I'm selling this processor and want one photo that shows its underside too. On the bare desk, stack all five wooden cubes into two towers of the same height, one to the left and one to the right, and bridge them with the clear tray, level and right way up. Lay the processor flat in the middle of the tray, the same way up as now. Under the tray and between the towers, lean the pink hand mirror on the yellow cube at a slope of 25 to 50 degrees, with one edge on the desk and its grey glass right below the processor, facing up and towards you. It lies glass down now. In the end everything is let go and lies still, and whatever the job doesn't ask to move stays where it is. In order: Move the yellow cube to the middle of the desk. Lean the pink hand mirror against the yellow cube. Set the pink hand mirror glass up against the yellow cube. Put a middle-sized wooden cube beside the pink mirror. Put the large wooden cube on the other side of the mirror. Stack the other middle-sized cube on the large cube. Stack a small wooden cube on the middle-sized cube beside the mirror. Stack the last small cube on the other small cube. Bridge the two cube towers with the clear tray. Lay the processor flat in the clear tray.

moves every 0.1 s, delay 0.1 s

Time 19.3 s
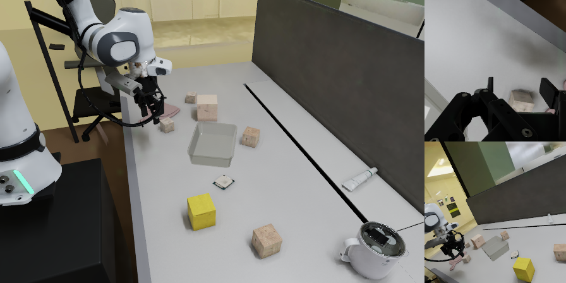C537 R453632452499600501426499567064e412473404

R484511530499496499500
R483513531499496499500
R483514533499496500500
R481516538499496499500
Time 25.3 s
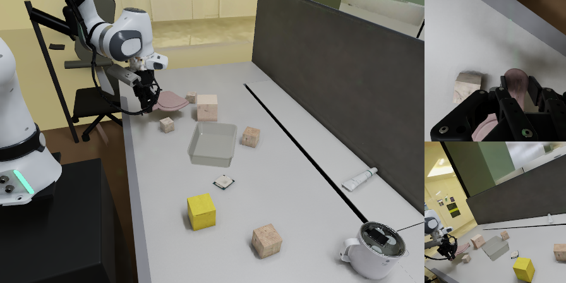C537 R444636476494600503428494569034e416479415

R509465452500520509490
R509468457500518507490
R510469457500519507490
R509470457501520508490
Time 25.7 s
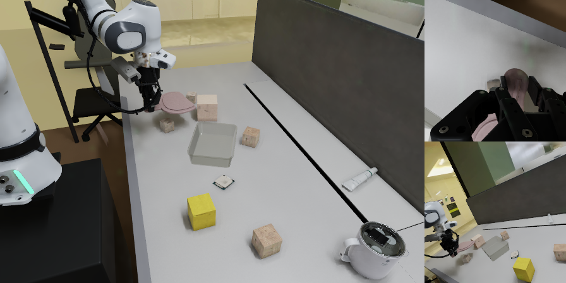C537 R450628464487599504443489581034e413474405

R508474461501518507490
R510474459501518507490
R511475458501520508490
R508477463502518508490
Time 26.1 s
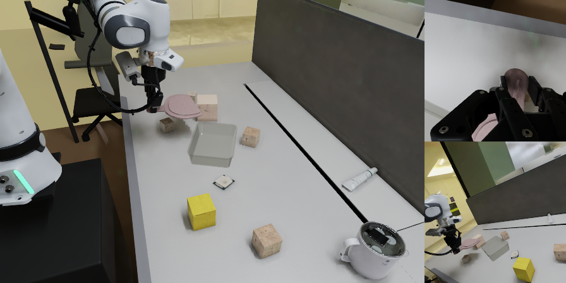C537 R455622454482598507459486590034e409471397

R509477462502519508490
R510478461502520508490
R507480466502518507490
R509480464502520508490
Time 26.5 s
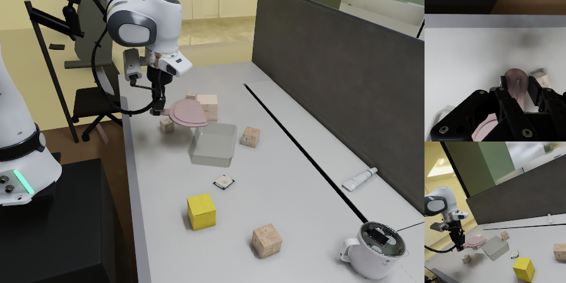C537 R461618443477597511477483596034e407469392

R509480464502522508490
R507481469502520508490
R509481468503521508490
R511481468503523509490
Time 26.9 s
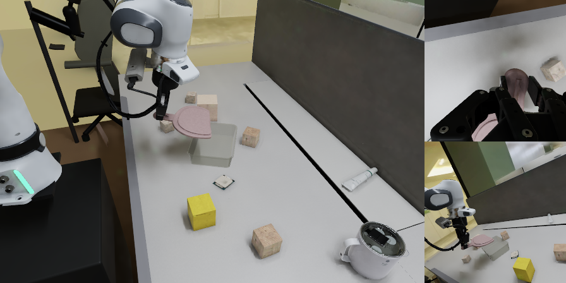C537 R466615431474595516495482598034e406468388

R510482473503521508490
R512482471502522509490
R514483470502523509490
R512484475502520508490
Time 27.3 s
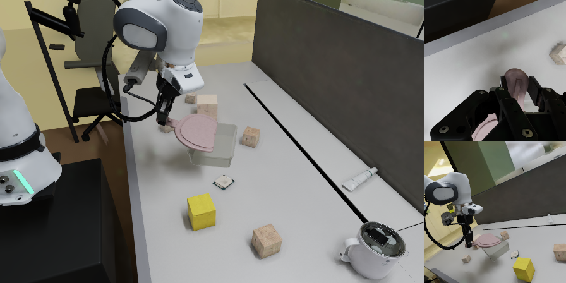C537 R471612421472593522515481597034e406468384

R514485473503521509490
R515486470503522509490
R513488475503520509490
R516490472503521509490
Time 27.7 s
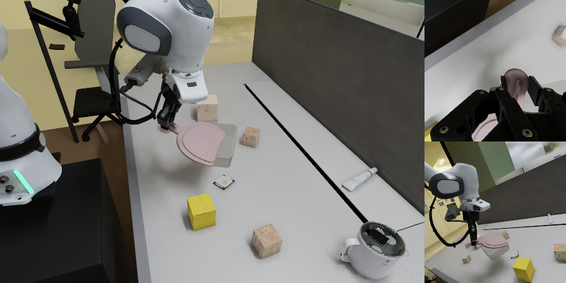C537 R476609411471591529533482592034e407468382

R518492471503523510490
R516493476502520509490
R518494473502521510490
R519495471503523511490
